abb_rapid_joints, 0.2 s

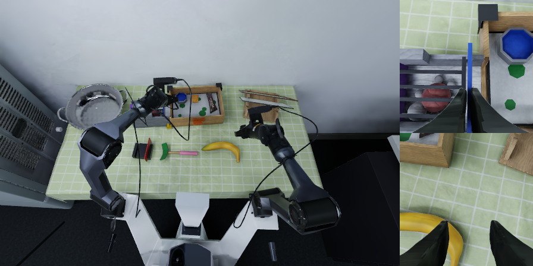R joints 10 64 -41 2 39 -4, 277 -243 169, 52 11 -85, 22 -98 1, 35. L joints -30 105 -82 25 45 -49, 430 122 154, 54 5 -84, 7 -100 -2, 3. Camera -142 -29 938, 46 -2 -89, 0 -100 2
T_ROB_R: MoveAbsJ [9.7,64.4,-41.3,1.9,38.5,-4.3], vmax, fine, tool0;
T_ROB_R: g_MoveTo 35.5;
T_ROB_L: MoveAbsJ [-30.4,104.6,-81.6,25.3,45.2,-49.2], vmax, fine, tool0;
T_ROB_L: g_MoveTo 3.5;

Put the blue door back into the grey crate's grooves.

T_ROB_R: g_MoveTo 35.6;
T_ROB_L: MoveAbsJ [-30.6,105.6,-81.8,25.4,45.8,-49.1], vmax, fine, tool0;
T_ROB_L: g_MoveTo 0.0;
